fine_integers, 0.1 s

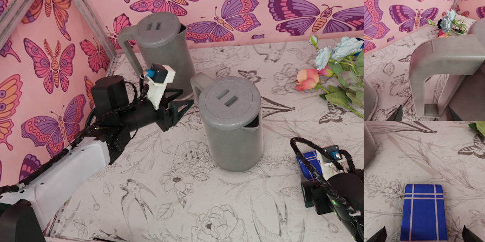R 253 -137 40, 76 23 -61, 31 -95 3, 81. L 378 179 189, 64 -68 -36, -72 -69 3, 45. Camera -2 4 700, 50 27 -82, 14 -96 -23
25316,-13707,3957,-26840,-4446,-13319,8056,37763,17904,18893,20940,-8752,14143,4493

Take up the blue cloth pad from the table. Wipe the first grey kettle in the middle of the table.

26691,-12980,2710,-26335,-4285,-13718,7980,39828,16766,17591,21008,-8613,14377,4382
